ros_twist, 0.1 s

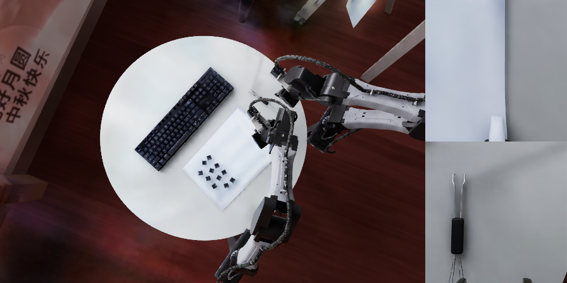R 238 -280 87, 46 -2 -89, -5 -100 0, 38. L 221 -125 15, 39 -11 -91, -29 -96 -1, 8. Camera 272 103 1031, 6 -9 -99, -81 -58 0

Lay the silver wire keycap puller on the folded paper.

right_twist: {linear: {x: 0.000, y: 0.000, z: 0.000}, angular: {x: 0.00, y: 0.00, z: 0.00}}
right_gripper: {position: 0.038}
left_twist: {linear: {x: 0.009, y: 0.017, z: 0.164}, angular: {x: -0.23, y: -0.17, z: 0.02}}
left_gripper: {position: 0.000}
